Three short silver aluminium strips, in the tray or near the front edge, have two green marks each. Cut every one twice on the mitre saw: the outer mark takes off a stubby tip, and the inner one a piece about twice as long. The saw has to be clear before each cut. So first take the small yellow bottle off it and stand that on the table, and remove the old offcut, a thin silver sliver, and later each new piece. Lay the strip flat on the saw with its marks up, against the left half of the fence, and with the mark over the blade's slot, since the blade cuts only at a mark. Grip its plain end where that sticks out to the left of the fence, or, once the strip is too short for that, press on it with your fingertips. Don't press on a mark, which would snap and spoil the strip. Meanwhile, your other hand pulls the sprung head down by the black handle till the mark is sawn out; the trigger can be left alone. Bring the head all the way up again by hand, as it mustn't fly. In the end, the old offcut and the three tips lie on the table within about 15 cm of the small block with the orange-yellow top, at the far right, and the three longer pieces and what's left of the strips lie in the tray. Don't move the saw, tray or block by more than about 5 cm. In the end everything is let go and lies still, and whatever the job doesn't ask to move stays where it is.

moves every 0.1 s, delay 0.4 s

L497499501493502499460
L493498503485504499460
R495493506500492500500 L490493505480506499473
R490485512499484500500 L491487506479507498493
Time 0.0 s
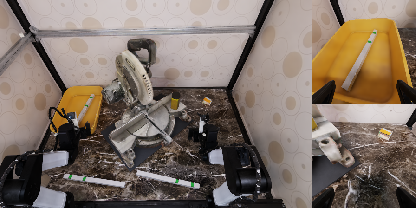C550 R557706374503548588600497498096 L397695373476539589597510521097

R485477518500477501500 L494493502476509498500
R482468523502473501500 L496501497473509497500
R478466522502470501500 L496505495471509497500
R475469519501468501500 L496508494470509497500
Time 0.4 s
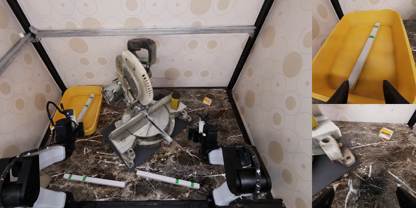C550 R556707373501550587600497501096 L394695375478550583597512519053

R475472516500468501500 L495509492470510497500
R475477514499468501500 L495507491470509496500
R475482512497468501500 L495505491471509496500
R476483511496468502500 L496503490471509496500
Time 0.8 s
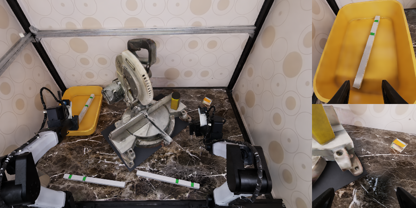C550 R554699380481549585597498523096 L390690378484567572599513510052

R477482510496468502500 L496503489471509496500
R477481509497468502500 L495502487471509496500
R482489501497476502500 L498503486478507496500
R483491498496478503500 L499503484479506496500
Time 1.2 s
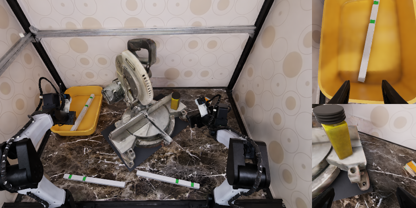C550 R548690387458548577587498549096 L387690380490584553599512500052

R485492497495479503500 L500502483480506496500
R486488503497480503500 L498499490481505497500
R490491500498485503500 L499499490486504497500
R490494496497487503500 L499500487486503497500
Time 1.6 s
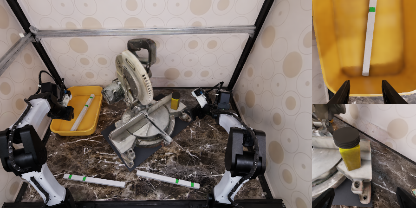C550 R544684392440549563572498570096 L384690381494594534599509491052

R491495496497488503500 L499500487487503498500
R492493500497488503500 L497498491488502498500
R492492499498489503500 L497499492489502498500
R492492498498489503500 L497499491489502499500
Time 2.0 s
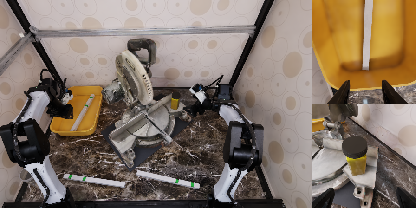C550 R541681394431550553560499580096 L383690381497598520599506486052

R492493498497489503500 L496499490489502499500
R492494498497490503500 L497499490490502499500
R493496496497493504500 L498500490492501499500
R494498493497495504500 L498500490494501499500
